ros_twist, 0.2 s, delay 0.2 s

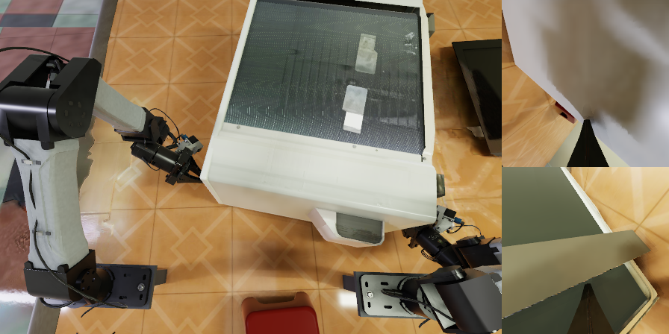R 202 -426 142, 79 39 -47, -41 -24 -88, 0. L 264 148 231, -30 -82 -48, 23 -55 80, 0. Camera 54 0 887, 36 2 -93, 3 -100 -1

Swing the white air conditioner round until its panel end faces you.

right_twist: {linear: {x: 0.034, y: -0.026, z: 0.034}, angular: {x: -0.01, y: -0.19, z: 0.02}}
right_gripper: {position: 0.000}
left_twist: {linear: {x: 0.010, y: -0.047, z: 0.049}, angular: {x: -0.24, y: -0.01, z: 0.00}}
left_gripper: {position: 0.000}
